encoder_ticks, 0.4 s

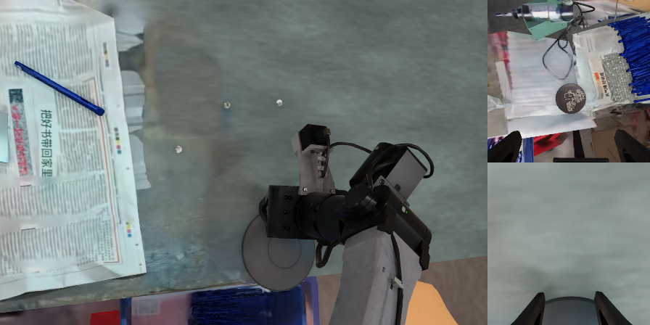R joints -33 137 113 -58 -4 -38, 422 -501 14, 15 1 -99, 10 -100 0, 53. L joints 13 77 99 -85 6 11, 276 295 309, 45 0 -90, 0 -100 0, 92. Camera 333 -144 715, 19 -38 -91, 10 -91 40
1675,3607,3330,1388,1999,1612,53,2190,2927,3170,1086,2119,2172,92

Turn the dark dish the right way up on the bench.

1659,3588,3317,1354,2006,1608,52,2190,2927,3170,1086,2119,2172,92
